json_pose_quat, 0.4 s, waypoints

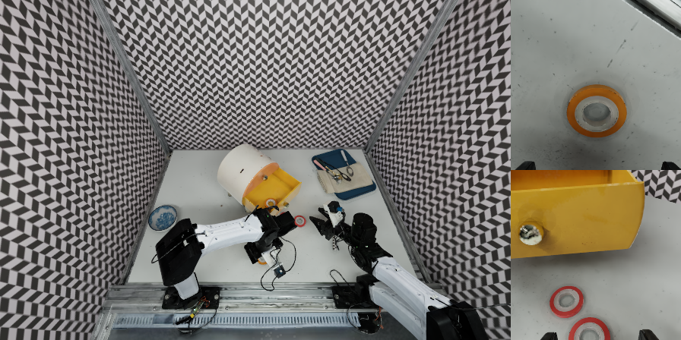R 263 -168 127, 71 63 -31, 65 -76 -3, 51. L 138 45 74, 0 0 -100, -50 87 1, 74. Camera -115 65 882, 63 1 -78, 0 -100 -1
{"right": {"position": [0.263, -0.168, 0.127], "rotation": [0.215, -0.762, -0.274, -0.546], "gripper": 0.051}, "left": {"position": [0.138, 0.045, 0.074], "rotation": [0.002, 0.256, -0.967, -0.003], "gripper": 0.074}}

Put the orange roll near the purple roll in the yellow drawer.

{"right": {"gripper": 0.052}, "left": {"position": [0.135, 0.046, 0.009], "rotation": [-0.001, 0.262, -0.965, -0.008]}}
